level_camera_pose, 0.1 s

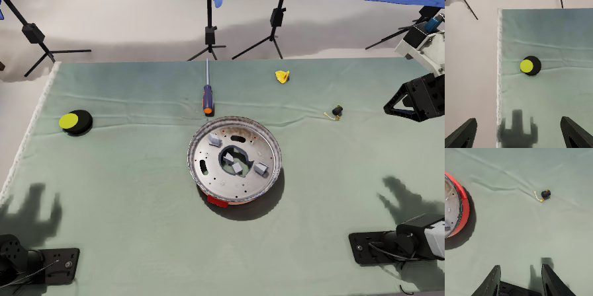R 352 333 266, -12 93 35, 93 -2 38, 46. L -469 288 267, -1 88 47, 100 -2 4, 92. Camera 589, 3 89 45, 100 -3 0
R588583317488593535593498538046 L383572317499588547600498504092

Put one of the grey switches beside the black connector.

R572591311487594530587496548046
